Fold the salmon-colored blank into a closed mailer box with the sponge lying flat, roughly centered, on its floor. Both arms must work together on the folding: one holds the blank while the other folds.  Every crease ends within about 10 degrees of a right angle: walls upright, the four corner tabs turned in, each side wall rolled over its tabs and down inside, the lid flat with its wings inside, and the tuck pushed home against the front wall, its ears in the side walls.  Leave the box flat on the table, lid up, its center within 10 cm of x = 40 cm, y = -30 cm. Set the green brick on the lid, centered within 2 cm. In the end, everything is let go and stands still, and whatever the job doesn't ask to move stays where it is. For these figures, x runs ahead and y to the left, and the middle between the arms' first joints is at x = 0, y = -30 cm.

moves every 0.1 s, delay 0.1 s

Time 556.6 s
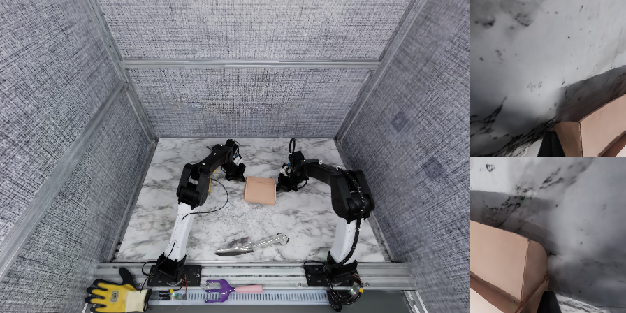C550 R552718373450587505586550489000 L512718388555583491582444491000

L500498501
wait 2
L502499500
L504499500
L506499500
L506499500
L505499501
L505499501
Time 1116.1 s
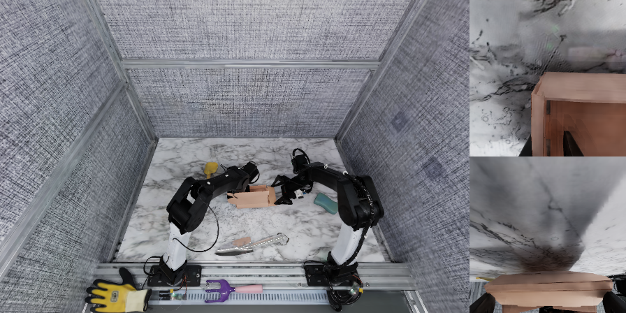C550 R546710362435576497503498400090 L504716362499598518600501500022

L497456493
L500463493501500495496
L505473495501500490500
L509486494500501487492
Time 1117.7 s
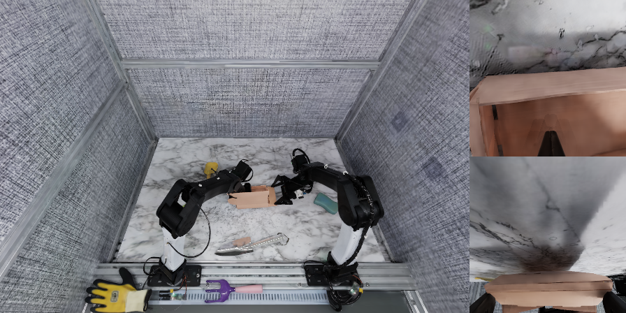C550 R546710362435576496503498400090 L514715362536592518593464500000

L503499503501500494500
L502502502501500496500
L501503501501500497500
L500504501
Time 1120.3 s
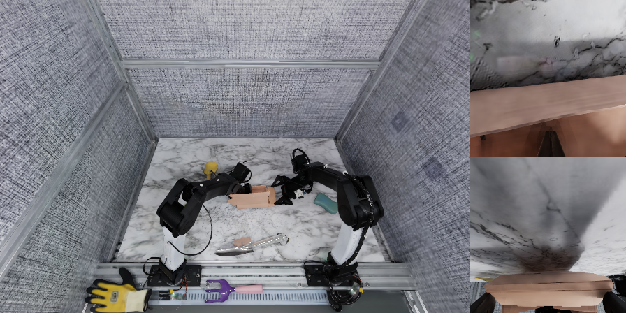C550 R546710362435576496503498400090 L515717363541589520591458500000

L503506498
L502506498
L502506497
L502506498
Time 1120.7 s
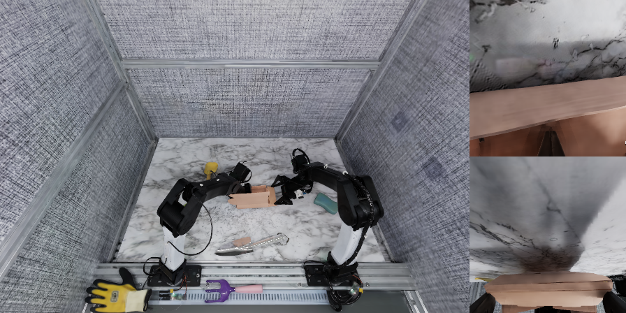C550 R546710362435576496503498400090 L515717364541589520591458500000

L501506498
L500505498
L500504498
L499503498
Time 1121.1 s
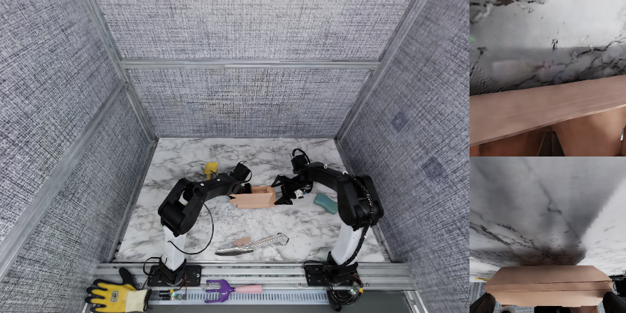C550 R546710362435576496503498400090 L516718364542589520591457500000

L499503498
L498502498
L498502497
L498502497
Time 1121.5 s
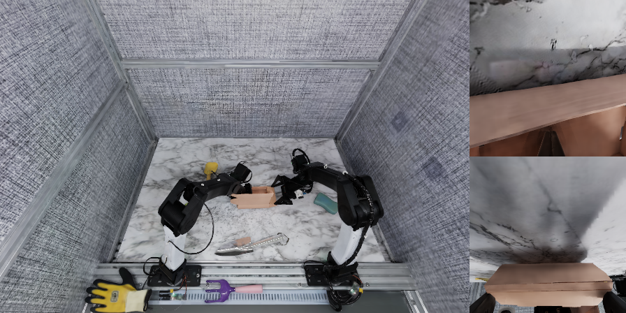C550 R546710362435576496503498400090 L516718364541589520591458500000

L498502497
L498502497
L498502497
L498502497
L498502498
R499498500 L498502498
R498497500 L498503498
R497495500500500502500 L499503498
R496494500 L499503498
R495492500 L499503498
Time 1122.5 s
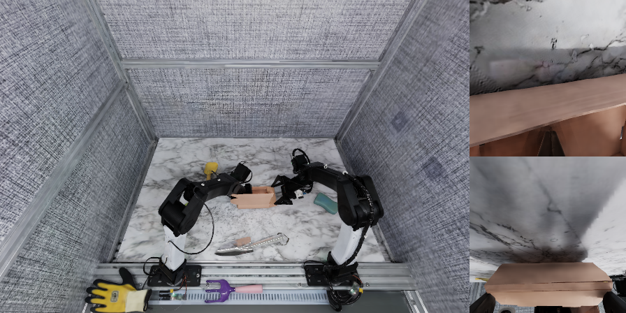C550 R546710362435576496503498400090 L516718364541589520591458500000

R494491500500500503500 L499502498
R493490500500500504500 L499502498
R492489500500500504500 L499502498
R491489500500500505500 L499502499
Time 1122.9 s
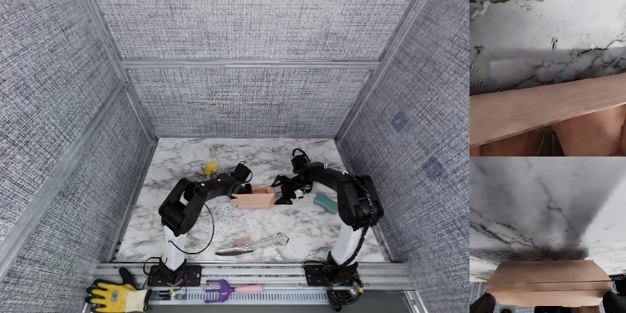C550 R546710362435576496503498400090 L516718364541589520591458500000

R491488501500500505500 L499502499
R491489501500500504500
R492489501500500504500
R493490500500501504500
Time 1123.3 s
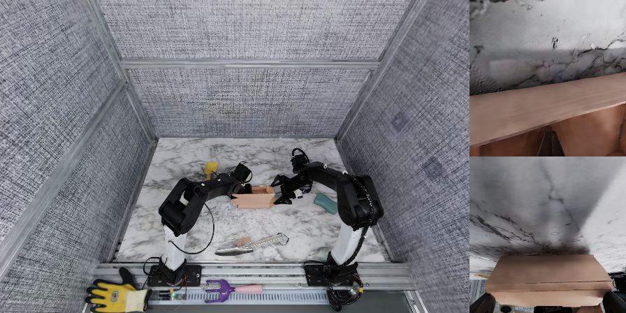C550 R545709362434575496503498400090 L516718364541589520591458500000

R494491500500501503500
R494491500500501503500
R495491500500501503500
R495492501500500503500
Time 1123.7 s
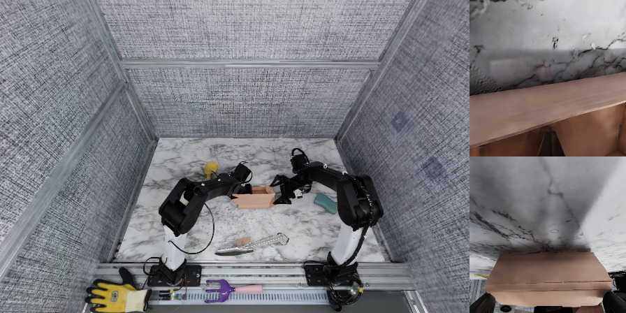C550 R544709362433574496503497400090 L516719363541589520591458500000

R497492501
R497493501
R499495501
R500496500
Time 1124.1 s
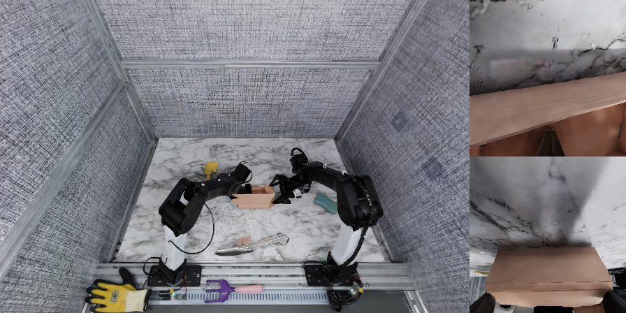C550 R543708362432573496503497400090 L516718363541589520591458500000

R500496500
R500497500
R500497500
R500498500
hold
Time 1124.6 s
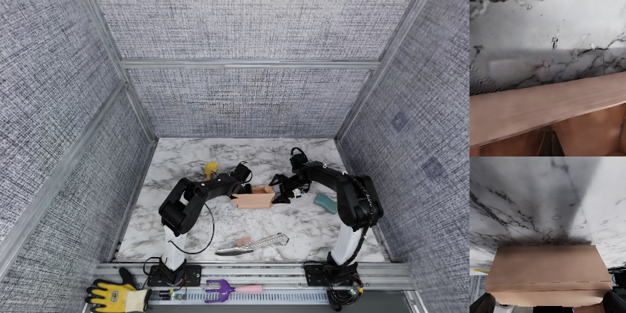C550 R543707363432573496504498400090 L516718364541589520591458500000

hold
hold
R500499499500500500514
hold
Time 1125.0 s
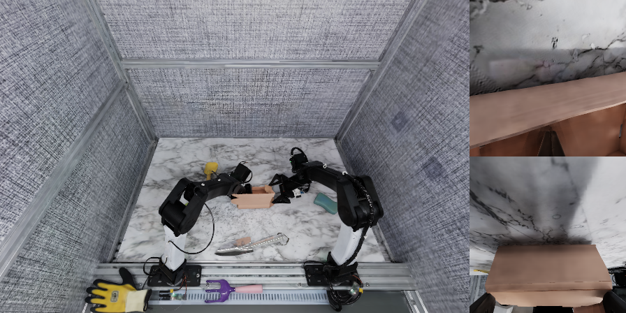C550 R543707362432573496504498400091 L516718364541589520591458500000

hold
R501503500
R502508499
R502509499
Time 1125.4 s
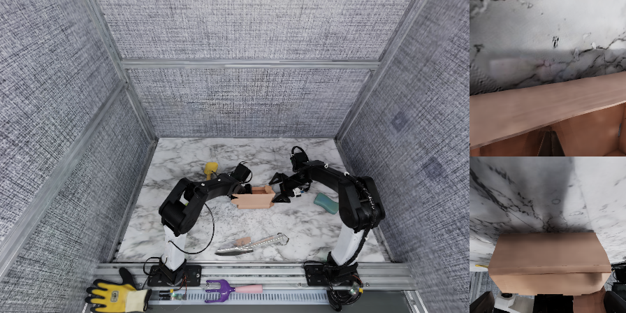C550 R542704363431572497503498400092 L516719363541589520591458500000

R502509499
R502508499
R506504499
R510500499
R516492499
R521485500
R520483502504495499500
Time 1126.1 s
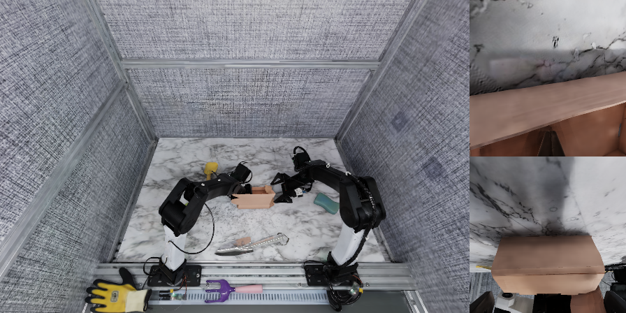C550 R546704363431573496503497400092 L516719363541589520591458500000

R517485503508490500500
R512489500512484500500
R508493499514480500500
R506496498514478500500
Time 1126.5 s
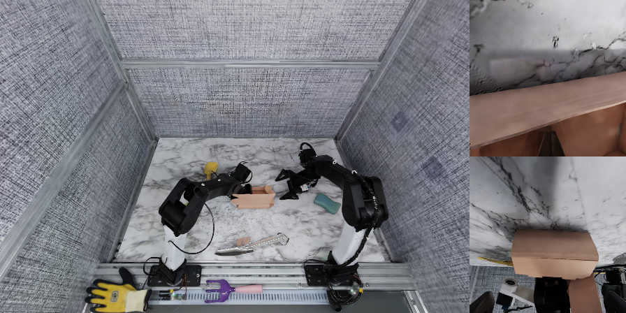C550 R551699364431573497514508401092 L516719363541589520591458500000

R506499498515477500500
R507501498514477499500
R508501499515477499500
R508501500515477499495
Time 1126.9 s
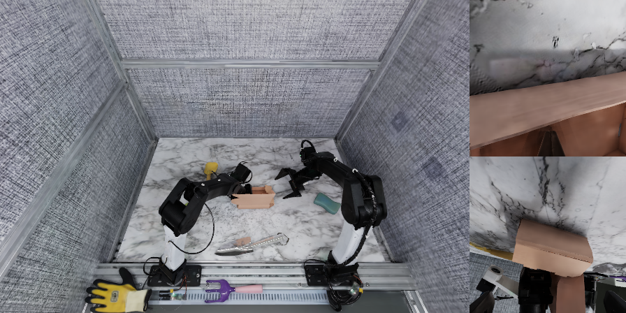C550 R552698365432573493534523409092 L516719363541589520591458500000

R508502500516477499495
R507503500516477498494
R506503501516477498500
R504503502516477498495
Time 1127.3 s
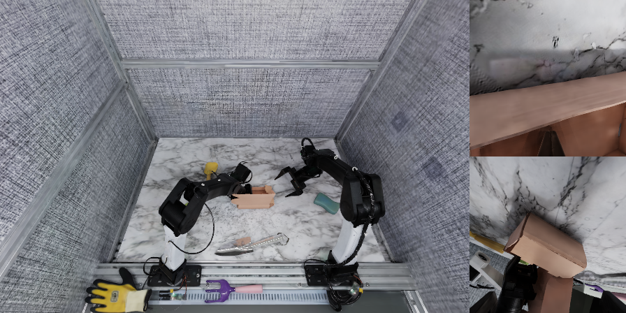C550 R553697365433574491552538423086 L516719363541589520591458500000

R502505503516477498500
R500506502515477498495
R499506501515477498500
R497506501516476498495
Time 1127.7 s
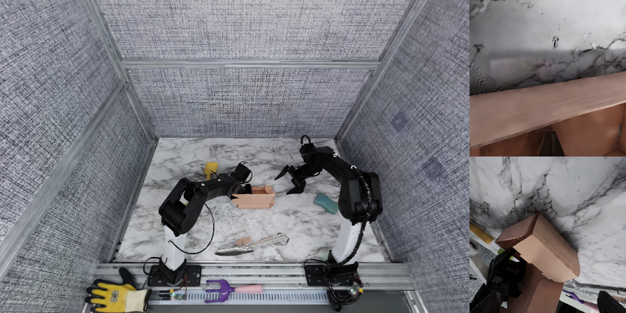C550 R554698367435576490566549442080 L516719363541589520591458500000

R496506499516476498500
R495506500516476498495
R495506500516476498500
R496506501516476498495
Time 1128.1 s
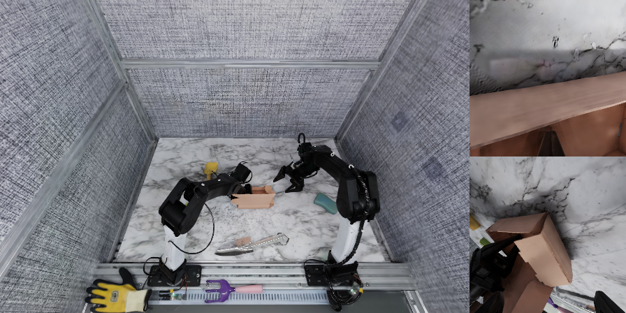C550 R552698367438578489576556467074 L516719363541589520591458500000

R496506501516476498500
R494507500513480498493
R493507500510484498495
R492507500508488498500
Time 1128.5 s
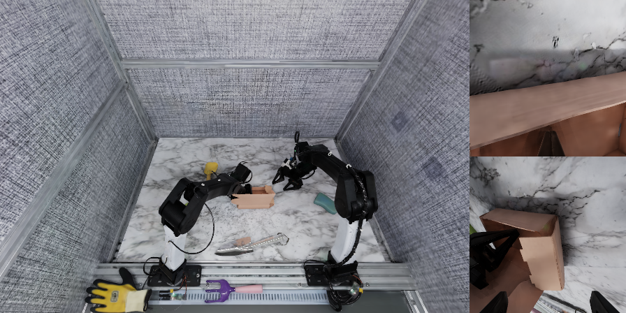C550 R550699367440579488580559490067 L516719363541589520591458500000

R492507502507490498500
R495507503505493499500
R498506503503495499500
R499506503502497499500
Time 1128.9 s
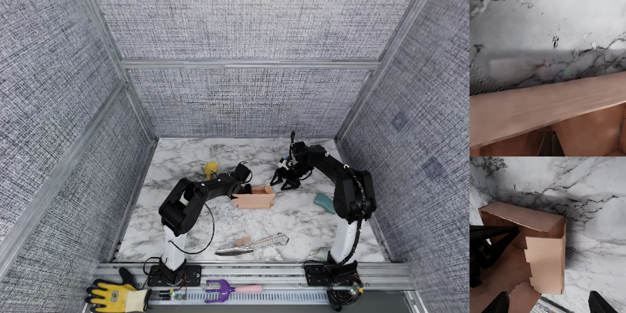C550 R548699367441580488581559499067 L516719363541589520591458500000

R500505502
R500505502
R500505502
R500505501
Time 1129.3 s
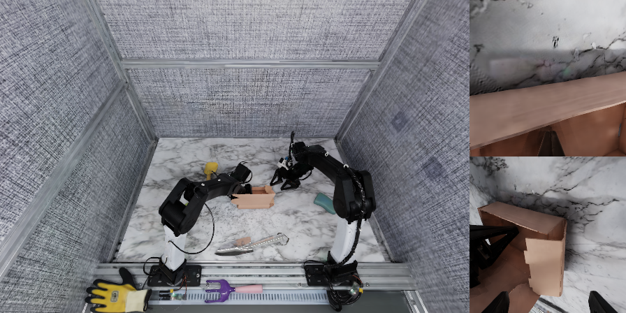C550 R548700367441580488581559500067 L516719363541589520591458500000

R500503501
hold
hold
hold
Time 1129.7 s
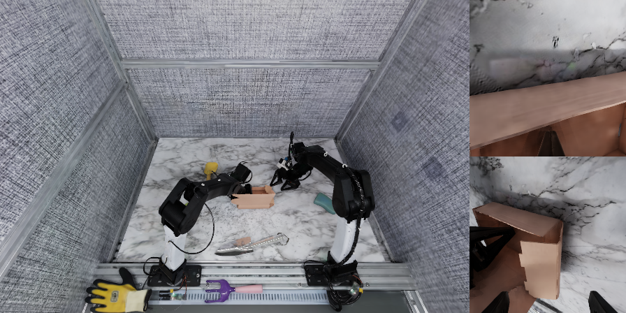C550 R548701367442581487581558501067 L516719363541589520591458500000

hold
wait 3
R489506497
R480512494 L500501500
R481512494
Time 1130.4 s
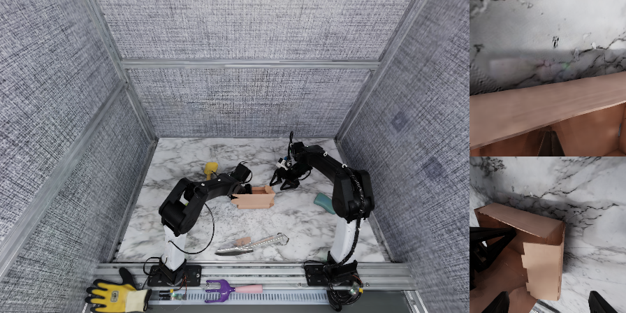C550 R546701368442581488581558503067 L516719363541589520591458500000

R485516494498501498500
R490517498498503497500
R491516499498503496494
R491514497498503496494
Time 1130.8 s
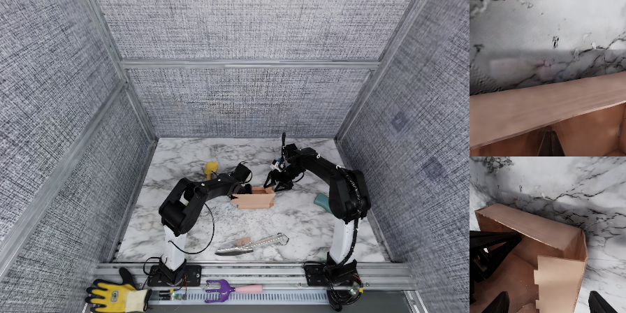C550 R540704367444582488582557504064 L516719363541589520591458500000

R493510497498502496490
R495507498498503496493
R493507498498502495490
R492507497498501494493
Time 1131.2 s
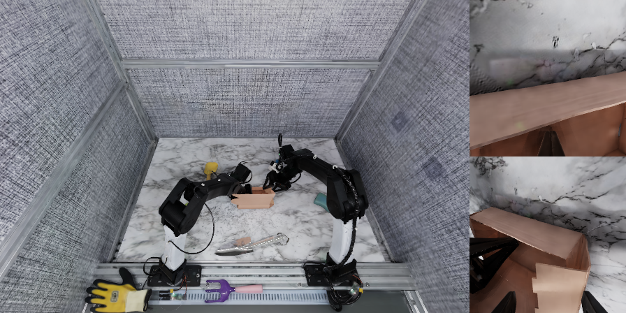C550 R539705367447584488584554503052 L516719363541589520591458500000

R494508497498501494491
R498509498498502494494
R504512498498503493490
R506514498498503491493
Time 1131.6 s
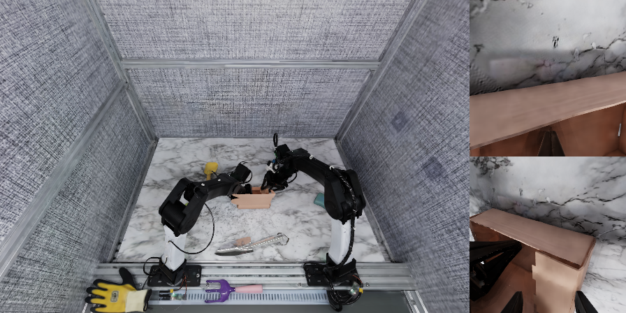C550 R537706367451586488586550504041 L516719363541589520591458500000

R505513498498502490500
R505513499498502488500
R505515498498502486500
R506515498498503487500
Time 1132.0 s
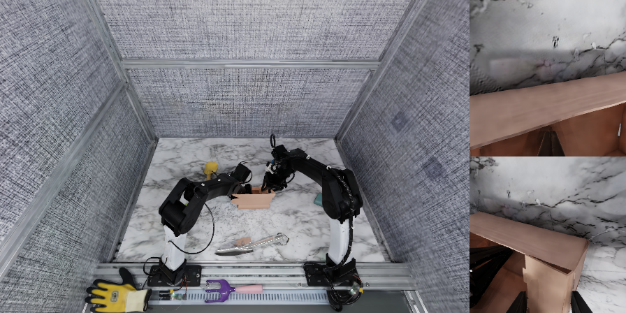C550 R536709367458590488590542505037 L516719363541589520591458500000

R507510498499503490500
R506506498498503494500
R506502500499503496500
R505501499499503498500
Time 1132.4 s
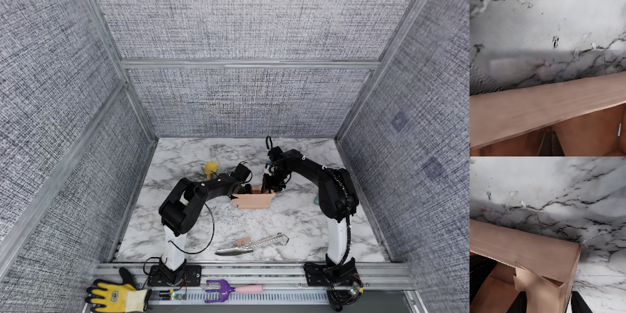C550 R537711366464593488593536504037 L516719363541589520591458500000

R504501499499502498500
R503501499
R503501499
R502501499
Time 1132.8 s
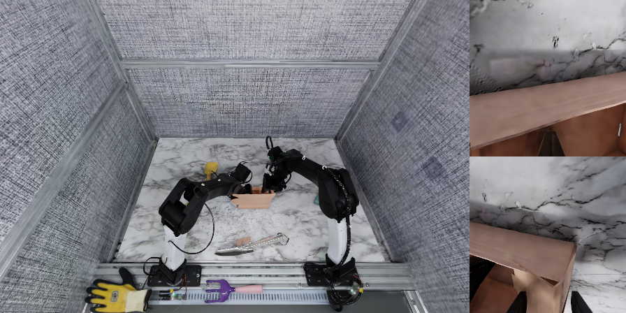C550 R538711366466593488594535503037 L516719363541589520591458500000

hold
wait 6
R500504499500501497493 L499502499500500498500
R499507499500502494493 L499501500500500497500
R501508499501502492492 L499502499499500496500
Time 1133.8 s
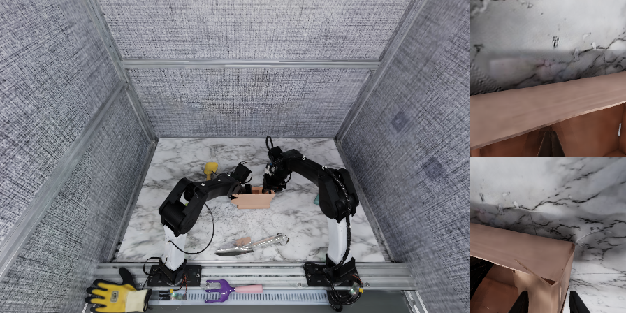C550 R538711366467594489594533502031 L516719363542588521590457499000

R501509499501501490495 L500501500499500495500
R502508500502501490493 L501501499499500494500
R503507501502501489495 L500502498499500494500
R503504502502501489493 L501502498499500496500
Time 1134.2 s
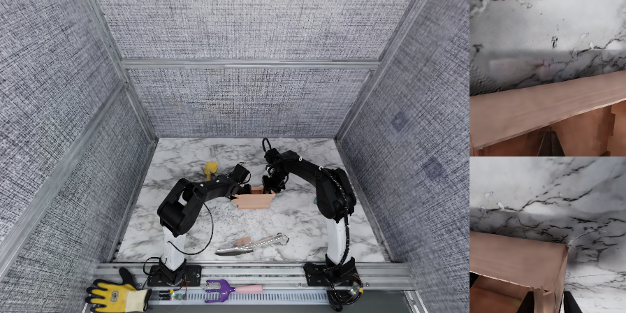C550 R539714365476597489597524502023 L516719363546587521589454499000

R503502502503501489495 L501501499499500497500
R503501502503501489492
R504501502503501489494 L499502499
R504501503503501490493 L499502499
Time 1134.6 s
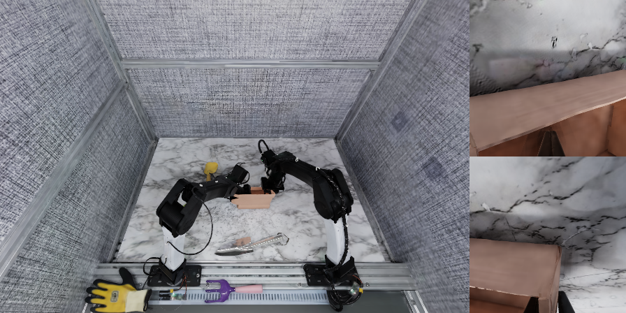C550 R539715365486599491599514502013 L516719363547586521588452499000

R505501503503501491500 L499502499
R505500503503501491500 L499502499
R503500502503500492500 L499502499
R502499503502500493500 L499502499
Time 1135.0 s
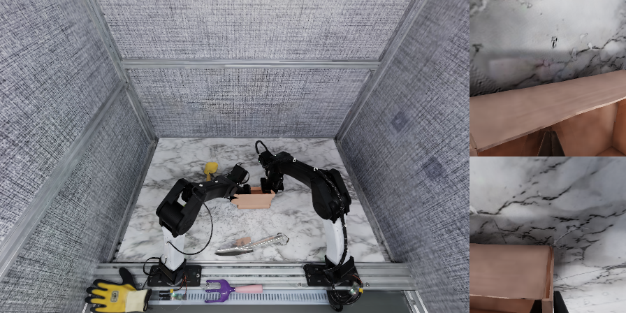C550 R540715365493599493600507502008 L516719363547586521588452499000

R502499502501500495500 L499502499
R501499503501501497500 L499502499
R501499503 L499502499
R500499503 L499502499
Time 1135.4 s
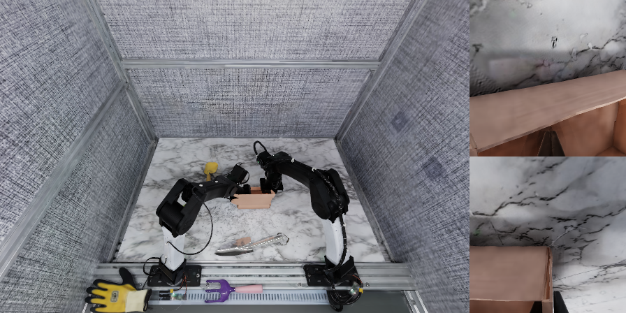C550 R541716365496600493600504501008 L516719363547586521588452499000

R500499503 L499502499
R500499502 L499502499
L499502499
L499502499
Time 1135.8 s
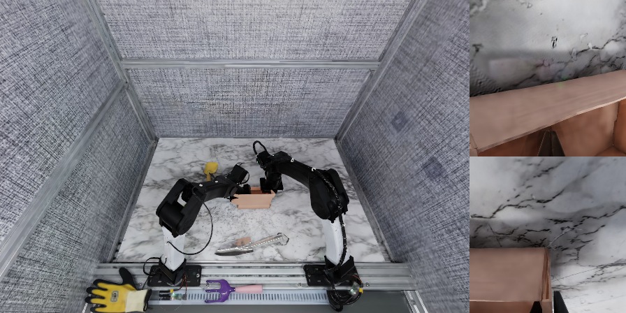C550 R541715365497600494600503501008 L516719363547586521588452500000

L498502500
L498502500
L499502500
L499502499
L499502499
L499502499
L499502499
L498502500
R499499500 L498502500
R498499501 L499502499
R498499506 L499502499
R498499509 L499502499
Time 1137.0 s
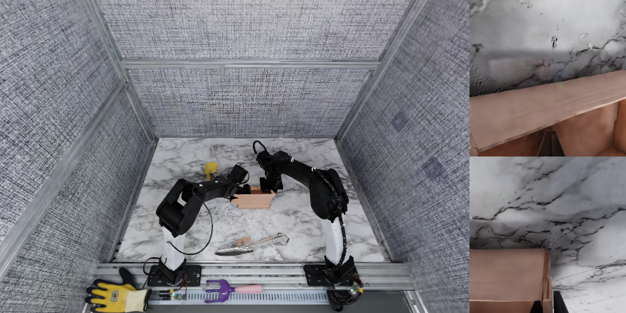C550 R541715366498600494600502501008 L516719363547586521588452500000

R499500510 L498502500
R501500509 L499502499
R501499507 L499502499
R500499508 L499502499
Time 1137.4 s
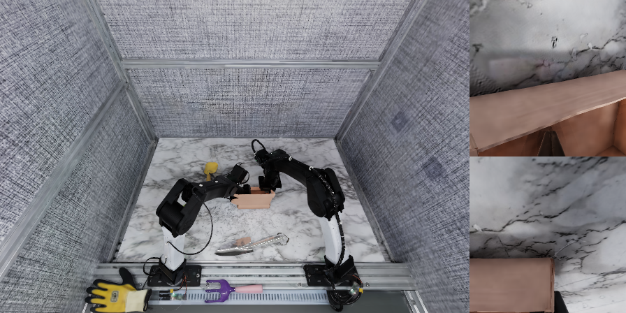C550 R540715368499600493600502501008 L516719363547586521588452500000

R500499510 L498502500
R500499511 L498502500
R500499509 L499502499
R501499506 L499502499
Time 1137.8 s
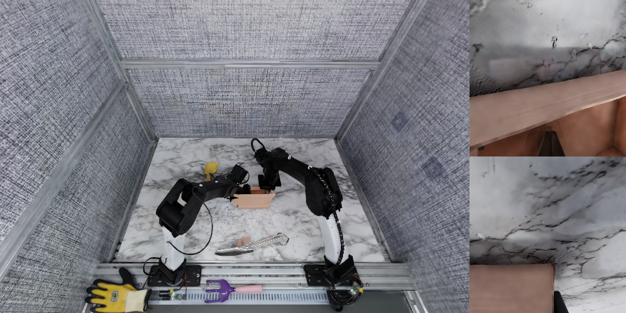C550 R540715370499600493600501501008 L516719363547586521588452500000

R501500504 L499502499
R501500504 L498502500
R501500504 L499502499
R501500504 L499502499
R500500504 L499502499
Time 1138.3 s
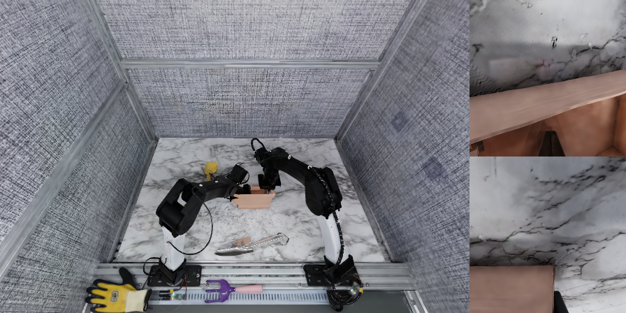C550 R540715370499600493600502501008 L516719363547586521588452500000

R500500504 L498502500
R500500503 L498502500
L499502499
L499502499
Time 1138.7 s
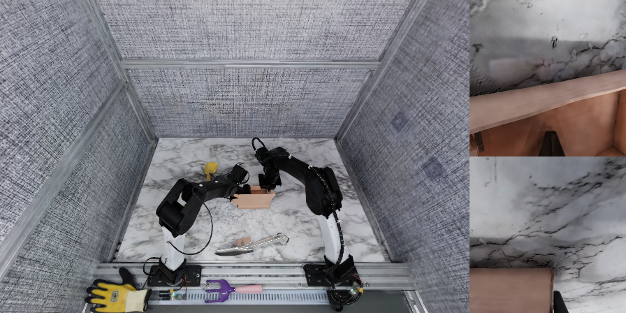C550 R540715371498600493600502502008 L516719363547586521588452500000

L499502499
L498502500
L498502499
L499502499
R499500495500500500508 L499502499
R500500491500500500508 L499502499
R501500483500500500505 L498502500
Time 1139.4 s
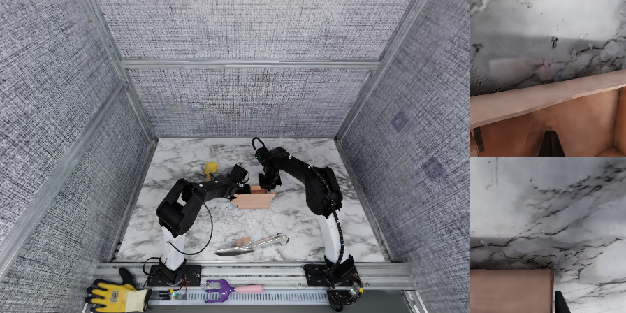C550 R540715371497600494600503502015 L516719363547586521588452500000

R503499474 L498502500
R502492479501500501485 L499502500
R499488486502500501485 L499502499
R498489492501500501495 L499502499
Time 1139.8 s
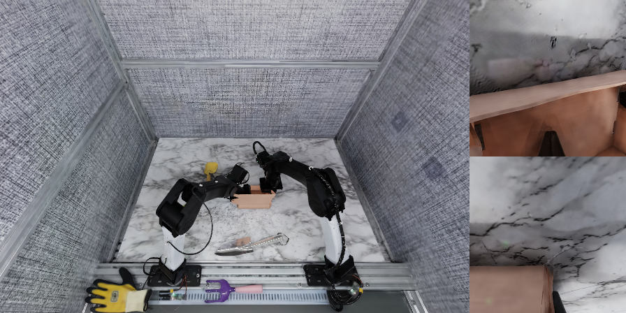C550 R541718367498600493600502501004 L517719363548585520587451500000

R499489493 L498502500
R499489493 L498502500
R499489493 L497502500
R499489493 L498502500
